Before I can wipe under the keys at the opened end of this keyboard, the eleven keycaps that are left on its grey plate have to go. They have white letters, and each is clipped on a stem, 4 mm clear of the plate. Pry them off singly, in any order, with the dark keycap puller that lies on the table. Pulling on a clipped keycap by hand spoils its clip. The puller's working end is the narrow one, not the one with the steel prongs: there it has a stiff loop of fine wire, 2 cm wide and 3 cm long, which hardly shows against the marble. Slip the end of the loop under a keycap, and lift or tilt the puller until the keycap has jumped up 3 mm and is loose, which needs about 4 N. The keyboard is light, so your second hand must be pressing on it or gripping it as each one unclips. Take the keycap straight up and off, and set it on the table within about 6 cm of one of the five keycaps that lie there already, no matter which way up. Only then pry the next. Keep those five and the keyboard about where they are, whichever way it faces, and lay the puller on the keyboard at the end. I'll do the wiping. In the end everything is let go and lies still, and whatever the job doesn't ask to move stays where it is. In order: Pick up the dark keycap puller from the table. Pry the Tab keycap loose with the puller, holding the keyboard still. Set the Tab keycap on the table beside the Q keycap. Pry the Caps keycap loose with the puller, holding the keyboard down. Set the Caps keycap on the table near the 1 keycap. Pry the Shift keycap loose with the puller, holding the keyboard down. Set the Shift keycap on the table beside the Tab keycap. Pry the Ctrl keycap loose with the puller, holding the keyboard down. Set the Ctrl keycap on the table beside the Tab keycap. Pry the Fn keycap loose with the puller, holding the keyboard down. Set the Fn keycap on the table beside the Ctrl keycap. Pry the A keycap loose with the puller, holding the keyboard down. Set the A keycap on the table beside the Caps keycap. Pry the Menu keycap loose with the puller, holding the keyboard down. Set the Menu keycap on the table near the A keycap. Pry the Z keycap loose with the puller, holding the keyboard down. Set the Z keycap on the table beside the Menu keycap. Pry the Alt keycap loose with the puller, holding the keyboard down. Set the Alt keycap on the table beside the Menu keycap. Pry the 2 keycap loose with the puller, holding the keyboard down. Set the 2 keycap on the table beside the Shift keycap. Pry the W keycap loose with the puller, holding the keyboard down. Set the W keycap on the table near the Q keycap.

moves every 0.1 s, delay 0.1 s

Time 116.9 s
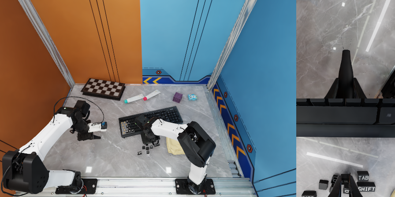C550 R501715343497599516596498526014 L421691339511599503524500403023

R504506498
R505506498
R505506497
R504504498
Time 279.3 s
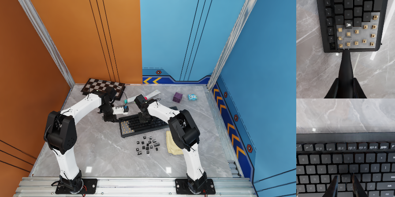C550 R496711377497596528597496523025 L447700370515599502522499402023

R501507501498498501500 L510506498
R501506501498498501500 L508505499
R501508501498498501500 L505503499
R501510501498498501500 L503501499
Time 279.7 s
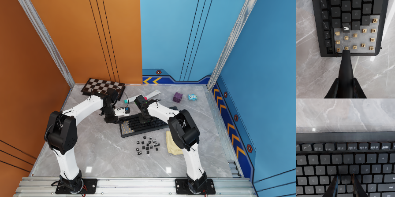C550 R496712377497596528597496523025 L448702370515599503523500403023

R501511500498498501500 L503501499
R502509500497498501500 L503501499
R502508500498498501500 L502501498
R502508500497498501500 L502500499
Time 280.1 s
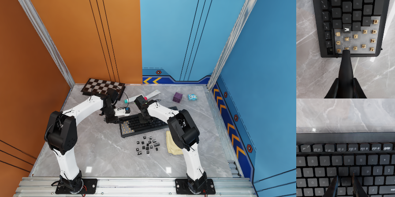C550 R496712378497596529597496523025 L449702370515599504523500403023

R502508500497498501500
R502508499497498501500
R502508499497498501500
R502508499
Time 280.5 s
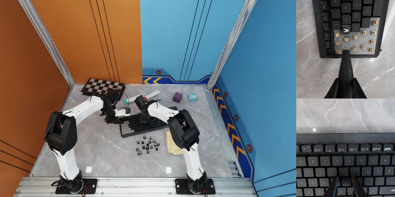C550 R496712378496596528597497524025 L449702370515599504524500403023

R502507499
R502507499
R502507499
R502507499
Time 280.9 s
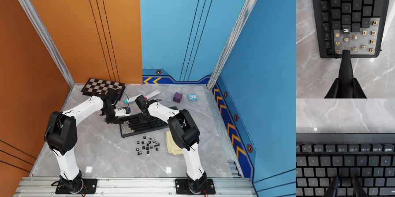C550 R496713378495596528597498524025 L449702370515599504524500403023

R502507499
R502507499
R502507499
R502507499
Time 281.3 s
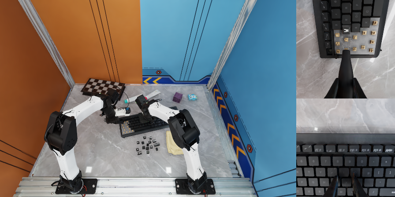C550 R496713378494596527597499525025 L449702370515599504524500403023

R501507499 L500501500
R500508500 L501501501
R500508500 L501503501
R500508500 L501505501
R500508500 L500507501499500500490
R500508500 L500510501
R500508500 L499511500
R500508500 L500512500497500501490
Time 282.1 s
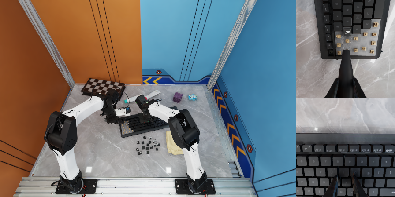C550 R496713378494596527597499525025 L450702371516599505524502403023

R500508500 L500512499497501501490
R500508500 L501513498497501501490
R500508500 L502512499497501501490
R500508500 L504512499498502501490
R500508500 L504512499
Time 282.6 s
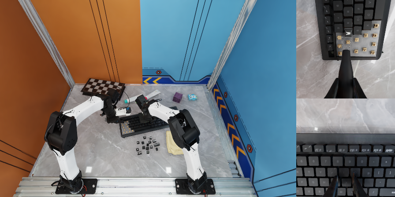C550 R496713378494596527597499525025 L450702371516599506523502403023

R500508500 L504512500
R500508500 L504512502492502499490
R500508500 L503512504486502497490
R500508500 L503512507480501496490
R500508500 L504514506476501493490
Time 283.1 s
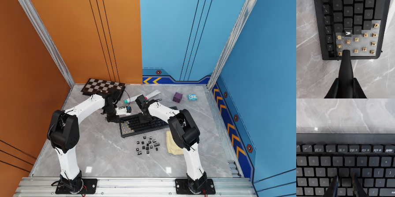C550 R496713378494596527597499525025 L450702372515599498523494403023

R500508500 L504514505475501492490
R500508500 L504514504474501491490
R500508500 L498512500481501492490
R500508500 L492511495488501494490
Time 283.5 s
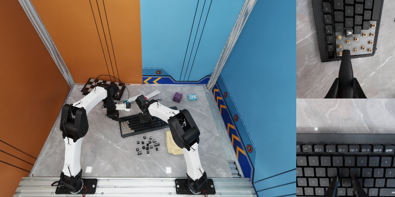C550 R496713378494596527597499525025 L449702375521595476522472407023

R500508500 L491507493494501496490
R500508500 L490504493497501498490
R500508500 L495492493501501499490
R500508500 L500480493504502500490
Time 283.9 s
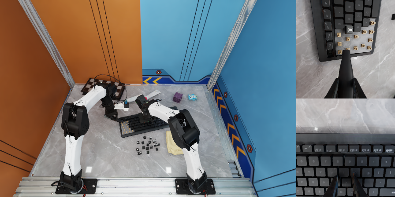C550 R496713378494596527597499525025 L447704374523594474522469408023

R499493502502501500500 L494473490508501500490
R497478504505501503500 L484474486509501502490
R496464506508501505500 L476480480509500503490
R496461507509501505500 L480489487507500503490
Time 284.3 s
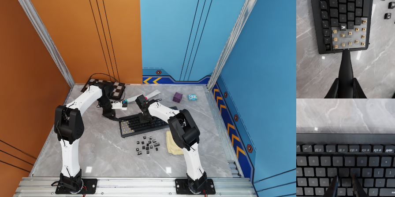C550 R496713378494596527597499525025 L445694370523596483522478405023

R486457505508501504500 L474497485508500503490
R477453503507501504500 L468502483510500503490
R469451502506501503500 L462503475511500504490
R474457502505501503500 L472499487511501503490
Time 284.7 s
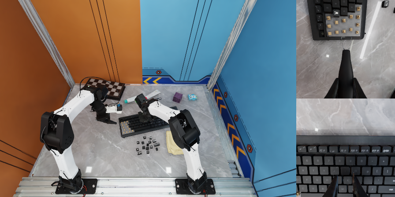C550 R493707379492595530597500525025 L437693361521597491524486404023

R470471495502501500500 L475500491512502502490
R468484491498503498500 L475505490511502502490
R467487491498503497500 L473510484509501503490
R463488489499503498500 L481505492507501503490
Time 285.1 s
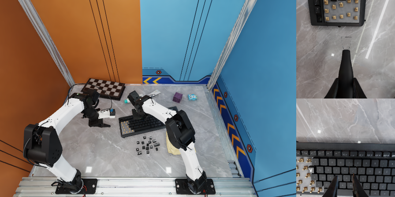C550 R482705379492595529596500527025 L429692355520598502525497403023

R469487488499503498500 L490502502505502502490
R472487492500504499500 L495504505
R478487493501504499500 L496507503
R485490494501504499500 L496507501
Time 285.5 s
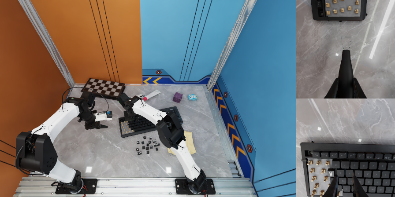C550 R472707377494596526596499527025 L428691356519598508524503403023

R489490495501503499500 L495507500
R491490497502503500500 L496507499
R491488498502502500500 L497506499
R490487498503502501500 L499505499
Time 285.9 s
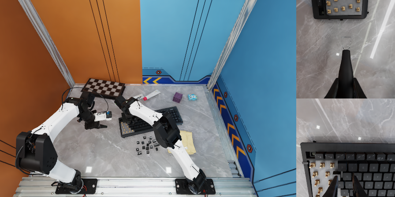C550 R470711376496597524597497526025 L427692356518598507523503403023

R489486498503502501500 L500504499
R489487498503502501500
R489486499503502501500
R491486498503502501500
